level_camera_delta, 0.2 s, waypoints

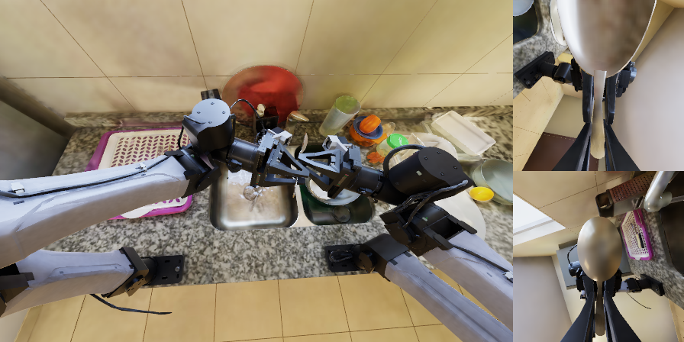R 106 295 160, -93 2 35, -8 96 -27, 14. L 93 285 123, 93 1 -36, 12 -95 28, 17. Camera 562, 3 91 42, 100 -3 0

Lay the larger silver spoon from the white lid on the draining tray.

R500496500502499501521 L503496499503500497483
